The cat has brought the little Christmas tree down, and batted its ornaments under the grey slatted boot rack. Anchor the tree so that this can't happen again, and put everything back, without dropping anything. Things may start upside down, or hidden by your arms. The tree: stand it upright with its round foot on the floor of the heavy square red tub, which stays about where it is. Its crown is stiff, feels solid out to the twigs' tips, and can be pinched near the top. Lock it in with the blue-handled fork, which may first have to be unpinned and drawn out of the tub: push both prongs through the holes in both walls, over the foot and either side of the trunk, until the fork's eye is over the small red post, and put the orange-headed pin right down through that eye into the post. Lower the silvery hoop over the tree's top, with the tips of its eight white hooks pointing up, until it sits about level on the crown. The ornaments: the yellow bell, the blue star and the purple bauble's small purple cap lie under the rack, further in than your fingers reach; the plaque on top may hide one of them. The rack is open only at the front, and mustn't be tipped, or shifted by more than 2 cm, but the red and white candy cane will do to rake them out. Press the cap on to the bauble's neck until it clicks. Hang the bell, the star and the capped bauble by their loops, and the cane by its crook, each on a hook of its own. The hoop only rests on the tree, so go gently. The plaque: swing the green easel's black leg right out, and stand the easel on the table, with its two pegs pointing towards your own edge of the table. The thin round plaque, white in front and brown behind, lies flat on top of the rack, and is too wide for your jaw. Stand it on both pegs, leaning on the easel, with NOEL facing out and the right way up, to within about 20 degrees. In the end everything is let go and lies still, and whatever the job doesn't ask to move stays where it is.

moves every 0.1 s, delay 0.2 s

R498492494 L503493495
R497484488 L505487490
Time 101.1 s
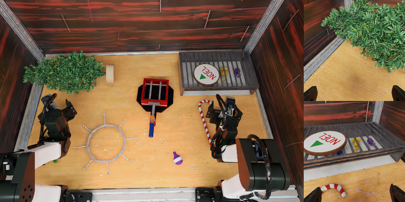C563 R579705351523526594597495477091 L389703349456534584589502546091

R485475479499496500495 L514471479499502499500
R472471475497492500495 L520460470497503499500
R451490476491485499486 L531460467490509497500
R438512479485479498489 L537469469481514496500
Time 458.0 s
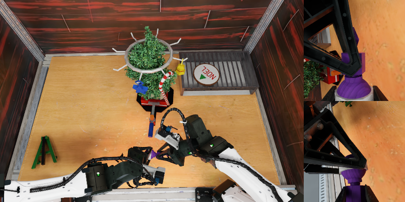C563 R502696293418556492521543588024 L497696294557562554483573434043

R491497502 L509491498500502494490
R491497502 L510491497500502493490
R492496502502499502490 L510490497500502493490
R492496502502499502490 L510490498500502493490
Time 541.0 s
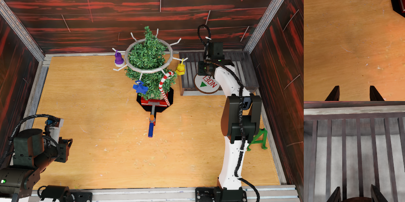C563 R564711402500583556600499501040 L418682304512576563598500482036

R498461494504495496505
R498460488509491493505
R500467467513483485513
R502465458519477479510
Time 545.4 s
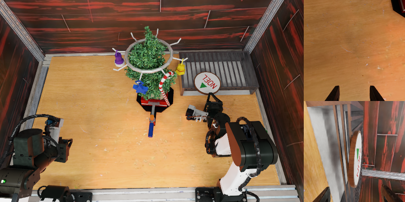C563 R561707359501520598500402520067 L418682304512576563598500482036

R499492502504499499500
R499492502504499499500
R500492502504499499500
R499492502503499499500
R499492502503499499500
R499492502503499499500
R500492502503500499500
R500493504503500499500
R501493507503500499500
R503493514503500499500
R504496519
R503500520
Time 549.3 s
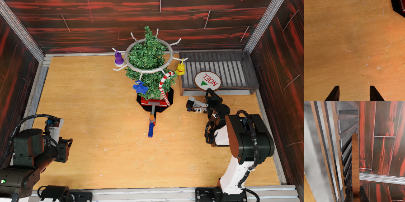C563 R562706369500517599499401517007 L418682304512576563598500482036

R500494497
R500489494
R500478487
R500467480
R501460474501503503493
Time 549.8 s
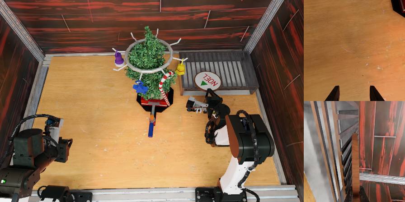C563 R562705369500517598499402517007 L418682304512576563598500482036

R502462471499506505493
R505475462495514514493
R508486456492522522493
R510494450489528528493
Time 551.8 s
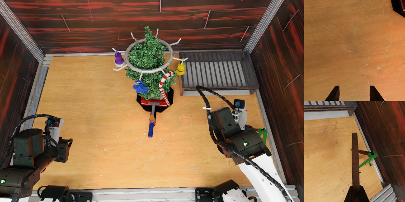C563 R579674309554571545584460463008 L418682304512576563598500482036

R538509491511543493493
R537508492511541491493
R536507492511539489493
R533504492510534489493
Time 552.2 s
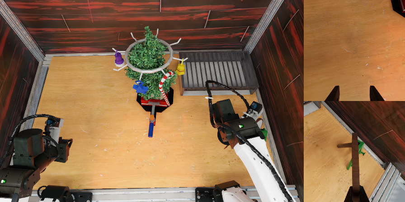C563 R587680307566572523562466430008 L418682304512576563598500482036

R529500492509530489493
R524496493508525489493
R521493494507521490493
R518490494506516490493
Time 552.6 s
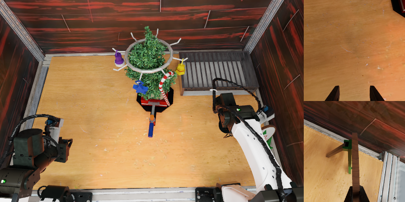C563 R595685306573568503532469411008 L418682304512576563598500482036

R515488492504512491493
R512487492502508491493
R510487493500505492493
R508486492498503492493
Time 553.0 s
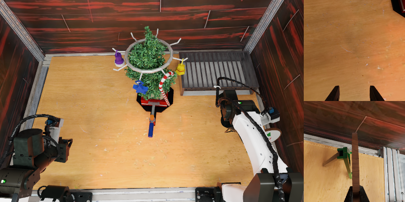C563 R599687307574567495516475405008 L418682304512576563598500482036

R507486492498502492493
R507486492497501492493
R507486491497501492493
R507486491496500493493
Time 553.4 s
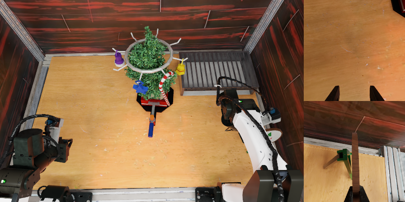C563 R599687307575566494513477404008 L418682304512576563598500482036

R507486491496500493493
R507486491496500493493
R506486491496500493493
R506486491496500493493
R506486491496500493493
R506486491496500493493
R506486491496500493493
R506488491496500493493
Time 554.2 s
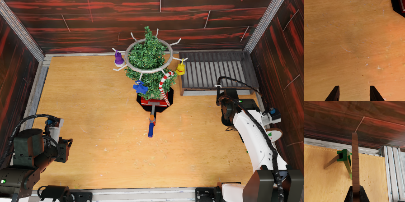C563 R599687307575566493512477403008 L418682304512576563598500482036

R504491492496500495493
R503494494497500497493
R502496496
R501496497
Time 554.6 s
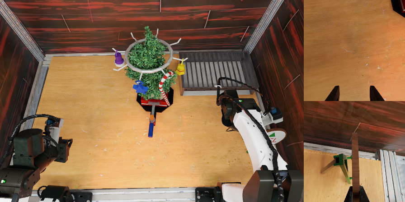C563 R600685306578562492510475404008 L418682304512576563598500482036

R501497497
R501497497
R501498497
R501498497
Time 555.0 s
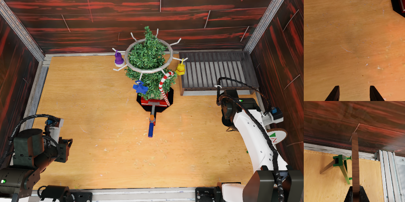C563 R601684306578562492510474404008 L418682304512576563598500482036

R500498497
R501498497
R501498497
R501498497
R502502497499498499493
R505506497499496499493
R508515498498493499493
R511523498498490499493
R511523501499490499493
R510519505500490499493
R507512508501492499493
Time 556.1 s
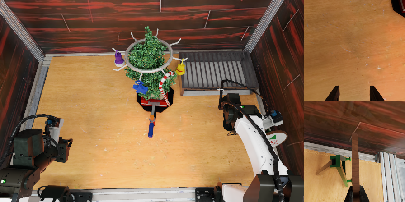C563 R603689304579562494514472405008 L418682304512576563598500482036

R505508507501493499493
R503505505501495499493
R502503502501497499493
R501502501
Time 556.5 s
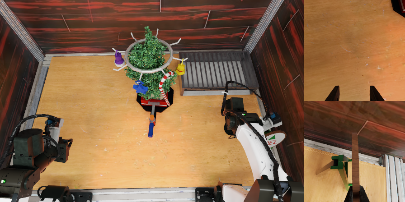C563 R605693305579562499520473406008 L418682304512576563598500482036

R501502499
R501502499
R501502498
R501502498
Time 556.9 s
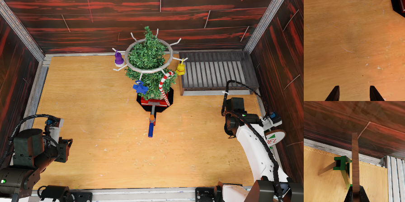C563 R605693306579561501522473406008 L418682304512576563598500482036

R501502498
R501502498
R501502498
R500502498
R500501500
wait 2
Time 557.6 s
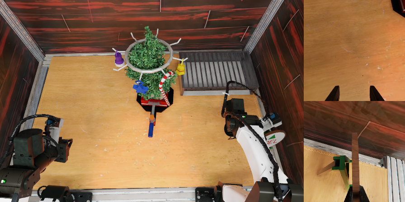C563 R605693305579561501522473406008 L418682304512576563598500482036

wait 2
R500502501
R500503502
R500506504
R499509506
R499511505
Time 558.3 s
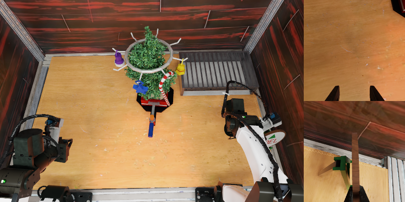C563 R605693306579561502522474406008 L418682304512576563598500482036

R499512503
R500510501
R500508501
R500506502
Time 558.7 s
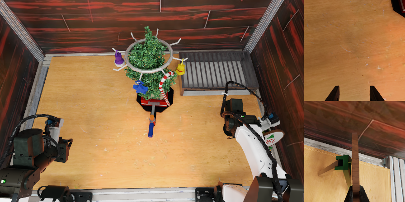C563 R606696306579561501522473406008 L418682304512576563598500482036

R499505502
R499504501
R499504500
R500504500
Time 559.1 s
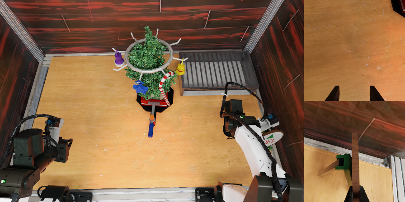C563 R606697307579561502522474406008 L418682304512576563598500482036

R500504500
R499503501
R499503501
R499503500
R500503500
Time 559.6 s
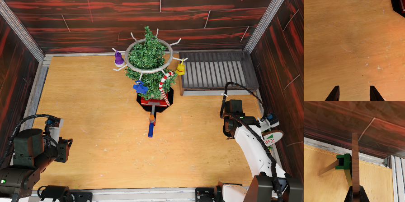C563 R606697307579561502522474406008 L418682304512576563598500482036

R500503500
R499503500
R499503500
R499503500
R499503500
R499503500
R500503500
R500503500
R500503500
R499503500
R499503500
R499503500
R499503500
R499503500
R500502500
R500502500
R500502500
R499503500
R499504500
R499507499
R500509499
R500509499
R500508500
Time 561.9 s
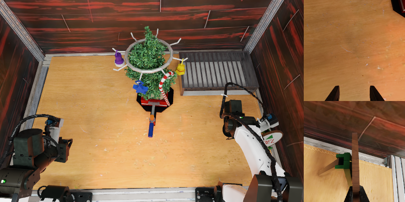C563 R606699306579561501522473406008 L418682304512576563598500482036

R500507501
R500506501
R499505501
R499505501
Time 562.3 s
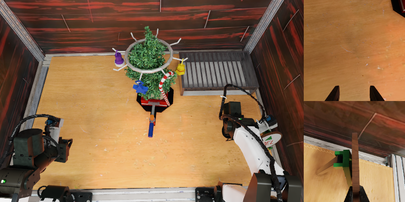C563 R606700306580561502522474406008 L418682304512576563598500482036

R499505500
R499504500
R499504500
R499504500
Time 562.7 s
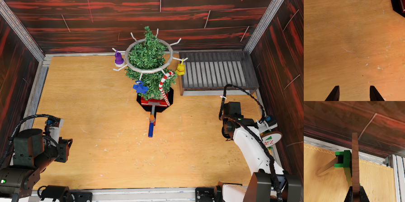C563 R606700306580560502522474406008 L418682304512576563598500482036

R499504500
R499504500
R499504500
R498504500
R498504500
R499504500
R499504500
R499504500
R498504500
R498504500
R498504500
R499504500
R499504499
R499504499
R498503500
R498503500
R498504500
R499503500
R499503500
R498503500
R498503500
R498504500499500502523
R499504499499500502523
R498503500499500502517
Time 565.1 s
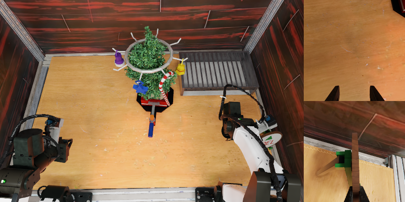C563 R606700306580560502522473406010 L418682304512576563598500482036

R498503500
R498502500
R498502500
R498502500
R498502500
R498502500
R498502500
R494499500
R490496500
R482489500
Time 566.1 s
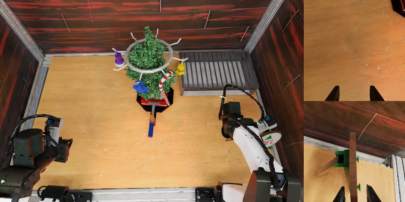C563 R606701306580560501522472406029 L418682304512576563598500482036

R475482502
R471478499503503503500
R471477493503505504500
R476480481508511510500
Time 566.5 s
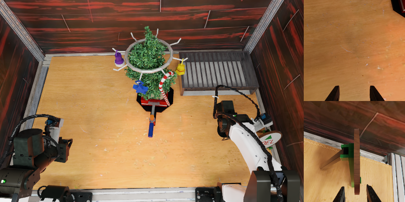C563 R599697308580560503524473407029 L418682304512576563598500482036

R479483473512515516500
R482485466517519521500
R482484465521521524500
R483487468520520524500
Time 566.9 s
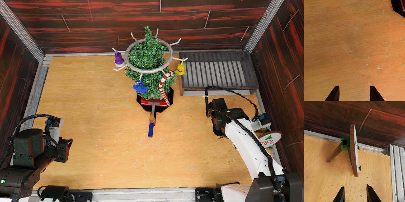C563 R593691303574567503517486403029 L418682304512576563598500482036

R484491471517518523500
R485494476513515521500
R486495480511512518500
R488495485509510515500
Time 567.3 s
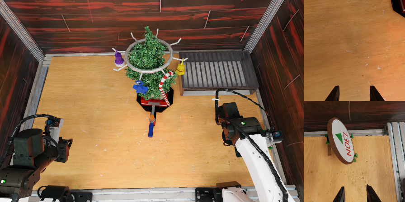C563 R590688296562579507503506400029 L418682304512576563598500482036

R489496488508508513500
R491496492506506510500
R492497494504504508500
R494497497503502506500
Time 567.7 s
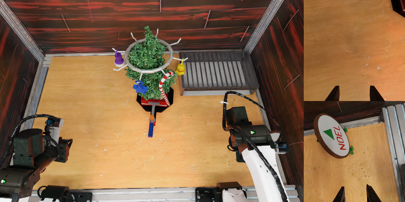C563 R588687291553585509492515401029 L418682304512576563598500482036

R495497498502502505500
R496497498502501504500
R496496499502501503500
R496497499502501503500
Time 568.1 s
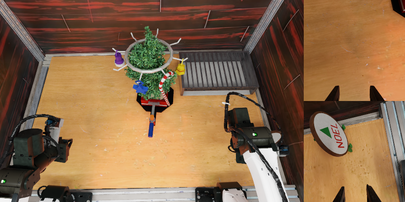C563 R587687291550586509490516402029 L418682304512576563598500482036

R496496499502501503500
R496496499502501503500
R496496499502501503500
R496497499502501503500
R496496499502501503500
R496496499502501503500
R496496499502501503500
R496496499502500503500
R496496499502500503500
R497497499501500503500
R497498499
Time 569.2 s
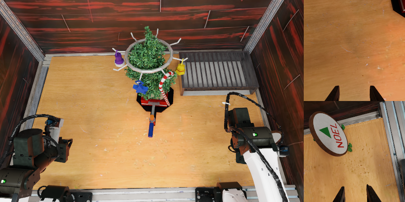C563 R587687290550586509489517402029 L418682304512576563598500482036

R497498499
R497498500
R498498500
R498498500
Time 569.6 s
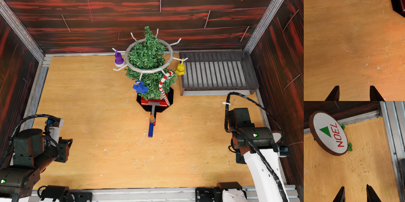C563 R586687290549587509489517402029 L418682304512576563598500482036

R498499500
R498498500
R498498500
R498499500
R498499500
R497498500
R498498500
R498498500
R498499500
R498499500
R498499500
R498499500
R497498500
R498498500
R498499500
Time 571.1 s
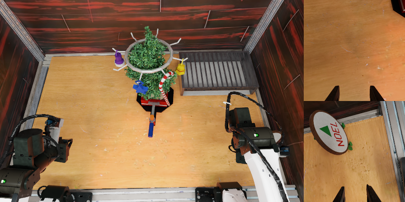C563 R586686290548587510488517402029 L418682304512576563598500482036

done
